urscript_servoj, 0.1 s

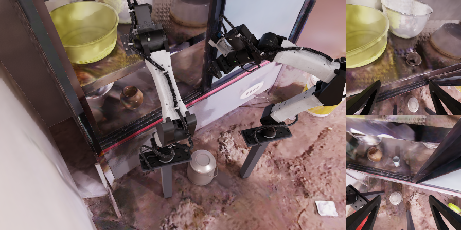R joints 49 61 68 -54 11 13, 213 -35 718, 58 38 -72, 53 -85 -2, 94. L joints 6 62 95 -68 7 -6, 269 237 854, 83 -3 -56, 6 -99 14, 94. Camera -484 321 1423, 57 -15 -81, -25 -97 0
servoj([0.8571, 1.0565, 1.1792, -0.9474, 0.1901, 0.2233]) # right
rq_move(0) # right
servoj([0.1104, 1.0864, 1.6645, -1.1805, 0.1205, -0.0961]) # left
rq_move(0) # left

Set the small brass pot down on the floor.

servoj([0.9851, 1.1371, 1.1508, -0.7987, 0.2948, 0.3174]) # right
servoj([0.1083, 1.0711, 1.6805, -1.1557, 0.1125, -0.1038]) # left
